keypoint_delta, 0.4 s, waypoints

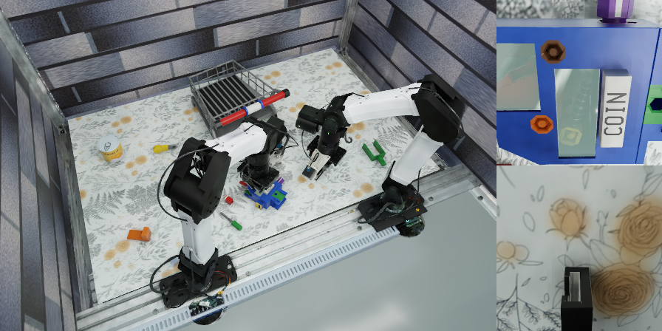R 230 916 665, 0 100 0, -79 0 62, 20. L 26 884 565, 1 100 0, 79 0 -61, 17. Camera 955, 0 81 59, 100 0 0

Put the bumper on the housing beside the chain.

R503486502483501510514501486 L500500500496500502503500497
